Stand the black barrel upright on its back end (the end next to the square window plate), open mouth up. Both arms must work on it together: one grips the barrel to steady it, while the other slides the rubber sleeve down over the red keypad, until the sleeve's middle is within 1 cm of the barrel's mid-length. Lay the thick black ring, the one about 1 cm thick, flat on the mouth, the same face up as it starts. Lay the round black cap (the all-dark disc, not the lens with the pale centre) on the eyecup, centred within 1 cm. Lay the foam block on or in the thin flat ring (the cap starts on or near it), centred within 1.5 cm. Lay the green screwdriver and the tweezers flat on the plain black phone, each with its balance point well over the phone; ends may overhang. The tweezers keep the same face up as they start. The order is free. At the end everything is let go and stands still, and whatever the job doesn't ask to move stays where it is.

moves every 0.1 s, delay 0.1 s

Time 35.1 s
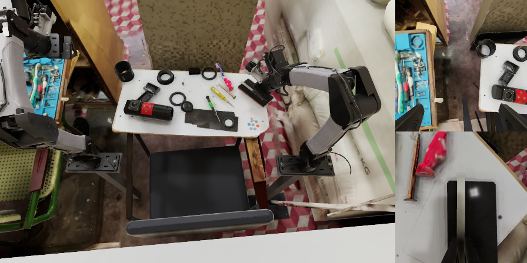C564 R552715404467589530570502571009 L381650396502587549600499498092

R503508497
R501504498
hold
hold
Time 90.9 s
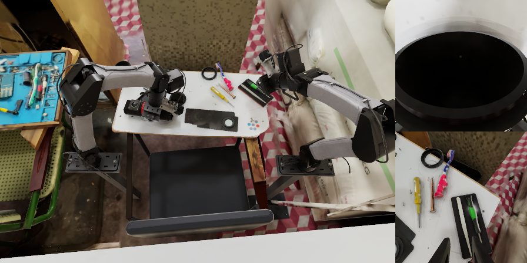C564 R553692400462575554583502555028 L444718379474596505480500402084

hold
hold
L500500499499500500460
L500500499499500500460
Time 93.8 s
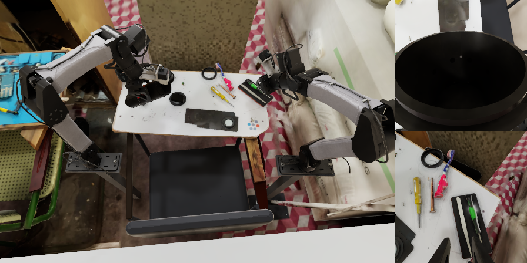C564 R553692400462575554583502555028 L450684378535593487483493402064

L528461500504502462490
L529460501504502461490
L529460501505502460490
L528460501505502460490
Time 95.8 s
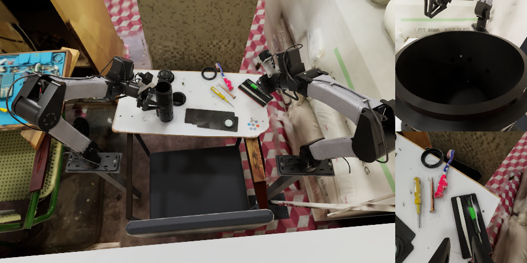C564 R553692400462575554583502555028 L464695377593533483484496401064

L504492499504503493490
L503495499503502495490
L503498498503502496490
L503501499502501496490
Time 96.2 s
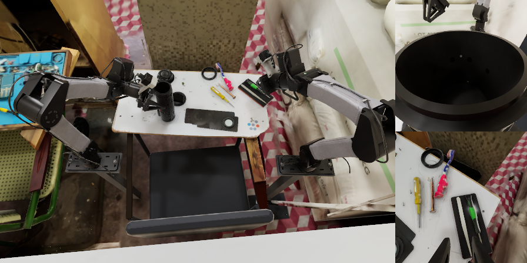C564 R553692400462575554583502555028 L464695378594530482482498402064

L502503499502501497490
L501502499
L501502499
L501502499
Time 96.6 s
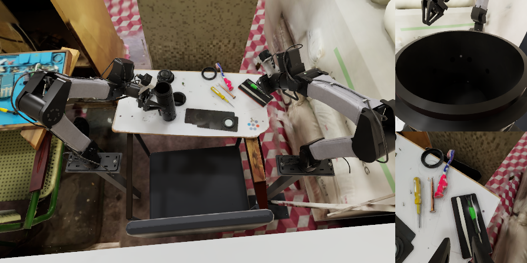C564 R553692400462575554583502555028 L465695378594528481480501402064

L501502499
L500502499
L500502499
hold
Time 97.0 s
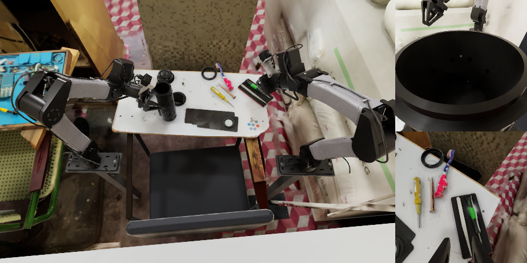C564 R553692400462575554583502555028 L465695377594527481480502402064

hold
hold
L500502500499499501509
hold
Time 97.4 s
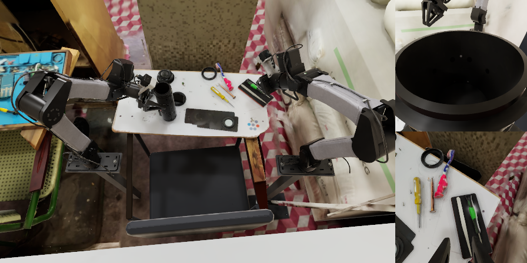C564 R553692400462575554583502555028 L465695377595527481480502402064

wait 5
L498501501
L496500502
L494500502
L493501502
L493501502
L494500502
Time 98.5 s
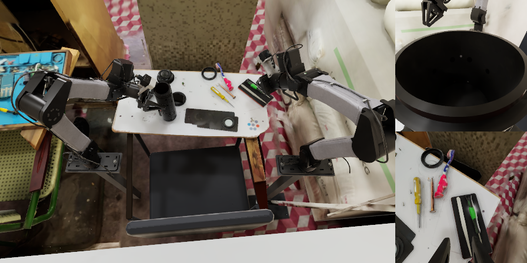C564 R553692400462575554583502555028 L464695377595527481480502402064

L495500502
L496501502
L496501502
L496500502
L496501502
L496501502
R493501498501498502540 L496501502499499501528
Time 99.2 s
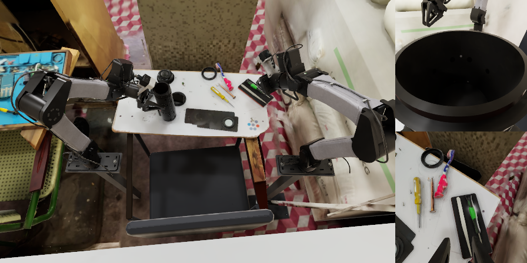C564 R553692400462575554583502555028 L464695377595526481480502402064

R486502495502496503540 L496500502499499501528
R475503492504493506540 L497497502501500499516
R467504490506490509525 L500493501503502497500
R461502489507489512516 L490489502504502498500
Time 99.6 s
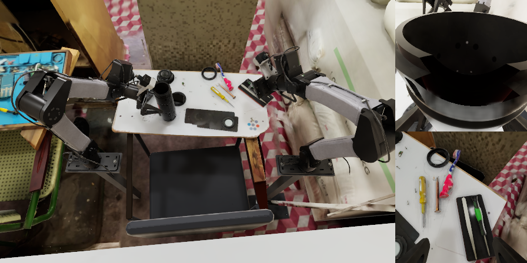C564 R548694398458574553580503560089 L462697378594530483483497402090

R457498490508488514500 L478486503504502500500
R457495492508489515500 L467482507504501501500
R459495494508490514500 L463476507505501500500
R465497496506492512500 L467477501504501499500
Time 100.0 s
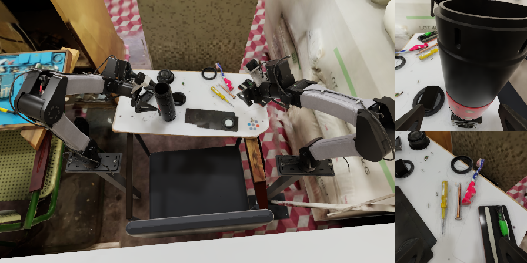C564 R538695394446567551572505569091 L455698383593534487487498401090

R463497494506491513500 L468481502502495498500
R461497492507490514500 L468483506502489496500
R469497493505492512500 L478482507503491495500
R467496493506491512500 L480486510503488494500
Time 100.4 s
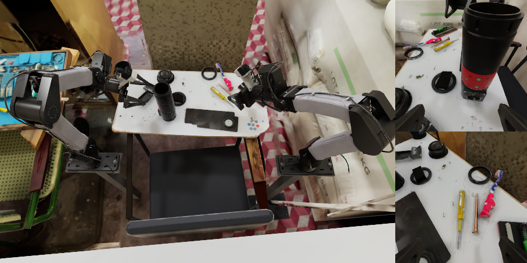C564 R528697392436560549565507576091 L443695388593536497497500400090

R463493493507490514500 L480488515503485494500
R457496488507487515500 L475489521503481493500
R455497486507487515500 L471485530506478494500
R455493487508487516500 L471484533507477494500
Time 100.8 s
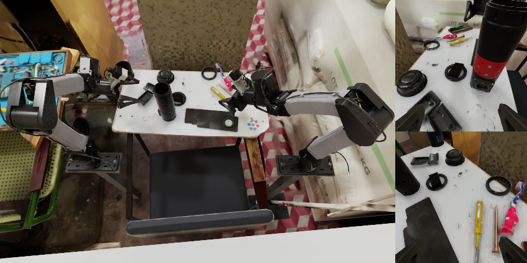C564 R518699389427552544556509582091 L435696391593535513515498401090

R454491487509487517500 L470484534507477495500
R455490487509487518500 L469484536508476496500
R455489487509486518500 L468483537508475497500
R455487486509486518500 L468483536509475497500
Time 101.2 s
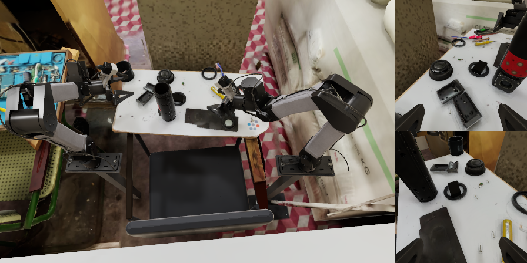C564 R506702385417542537544509589091 L425697400588532535538497408090

R454483487510486519500 L467482536509474497500
R451478488511486520500 L466483537510474498500
R452476489511486520500 L467485535509475498500
R464476492509489517500 L476486528508481498500
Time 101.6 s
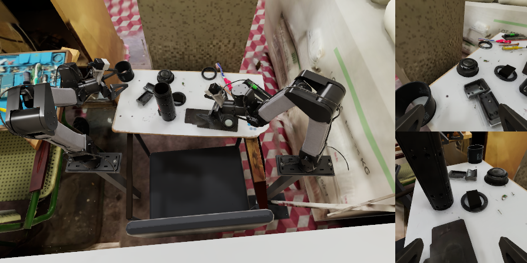C564 R493704381409531528531508595091 L415697409577530557560498420091

R470478492508490515500 L479488524507482498500
R474481492507491514500 L481489522508484499500
R474486491506491512500 L480491520507484499500
R478489491505492510500 L482490518507486499500
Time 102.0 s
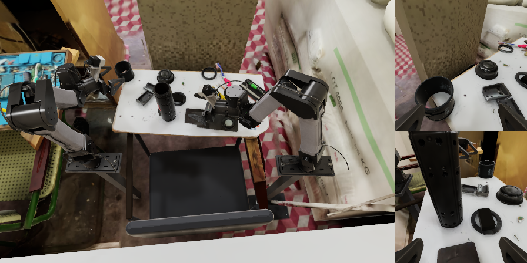C564 R484702380404519521522505597091 L409698416565529570573498432091

R482488492505493509500 L485490516508487499500
R485488494505495508500 L488491514508489499500
R487490494504495507500 L490492512508490499500
R488492494503495506500 L491490511508491500500
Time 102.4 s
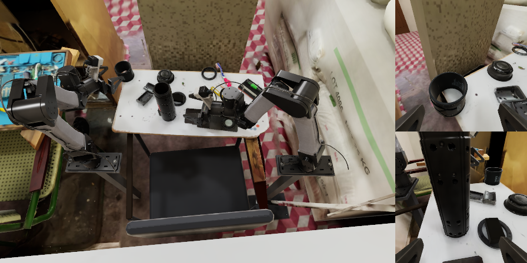C564 R481701379403515517518503598091 L406700419559529576579497439091

R488493494503495506500 L492489511509491500500
R488494494503496506500 L492489511509491500500
R490494495503496505500 L494489509508493500500
R493494496503497505500 L497485508508495500500
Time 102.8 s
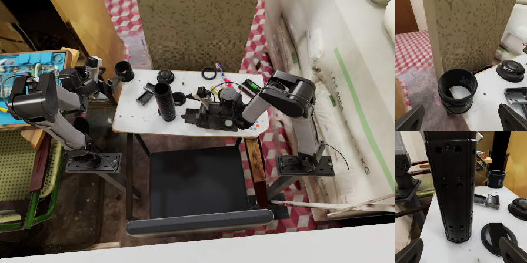C564 R478701378402513515516503599091 L403703420552529580584497446091

R494493497502497504500 L499482507509497500500
R495494497502498504500 L501483506508498499500
R495494497502498504500 L502484505508499499500
R495495498502498504500 L502485504507499499500
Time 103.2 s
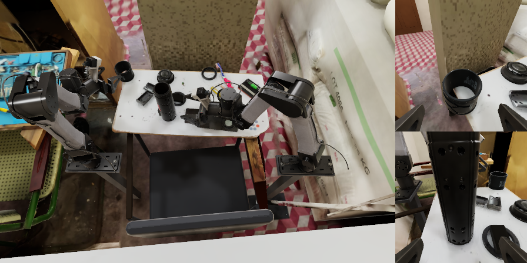C564 R478701378402511514515502599091 L402702421550528582586498448091

R496495498502498503500 L502487504506500500500
R498496498 L501489503505500500500
R499497498 L500491503505500501500
L500493502503500501500
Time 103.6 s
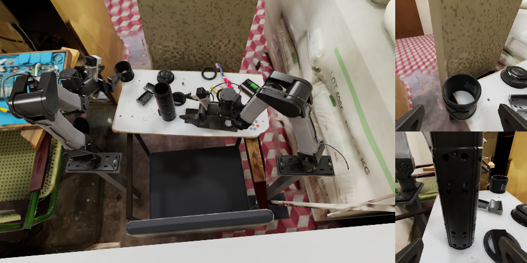C564 R477700377401509513513501599091 L402700422550525583586499449091

L500496501
hold
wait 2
R491503502 L502507503
R483504503 L505514507
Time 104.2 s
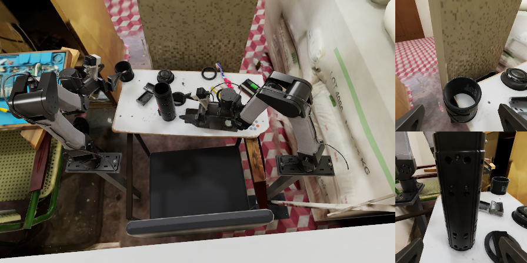C564 R476699377401508513513501599091 L403699422550523583586500448091

R473506503 L508525512
R472510503 L508529515
R478513504497502496500 L505519515503499500500
R484520506497503495500 L504506520506498500500
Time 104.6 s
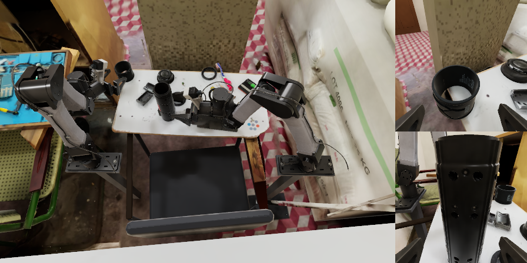C564 R468697377401503509509498600091 L406710423551528581585497447091

R488524507497504494500 L504497523508498501500
R489525507497504494500 L505497523507499500500
R491523506497504494500 L504500518505499500500
R494520506497503495500 L502501515503498500500
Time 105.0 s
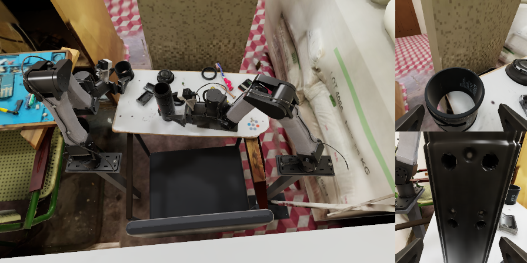C564 R462701377401504510509499600091 L409712428551525582585500447091

R497519506497503495500 L502500514
R498520506497503495500 L502500514
R498520505497503495500 L502501514
R498519505497503496500 L502503513
